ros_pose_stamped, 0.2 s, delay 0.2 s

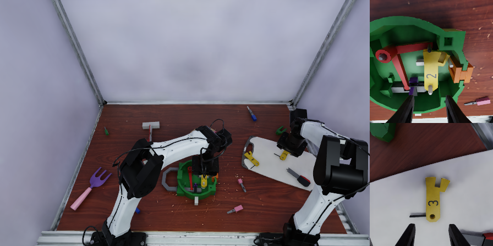R 372 -398 65, 22 -16 -96, -63 -78 -1, 40. L 241 -14 81, -2 -1 -100, -5 -100 1, 43. Camera -155 47 862, 66 2 -75, 1 -100 -2
right_pose: {position: {x: 0.3723, y: -0.3975, z: 0.0650}, orientation: {x: 0.934, y: -0.330, z: 0.132, w: 0.039}}
right_gripper: {position: 0.0399}
left_pose: {position: {x: 0.2411, y: -0.0141, z: 0.0812}, orientation: {x: 1.000, y: -0.025, z: -0.012, w: 0.006}}
left_gripper: {position: 0.0431}

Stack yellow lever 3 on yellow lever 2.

right_pose: {position: {x: 0.3666, y: -0.3975, z: 0.0592}, orientation: {x: 0.934, y: -0.333, z: 0.118, w: 0.041}}
right_gripper: {position: 0.0387}
left_pose: {position: {x: 0.2411, y: -0.0140, z: 0.0812}, orientation: {x: 1.000, y: -0.025, z: -0.011, w: 0.006}}
left_gripper: {position: 0.0433}
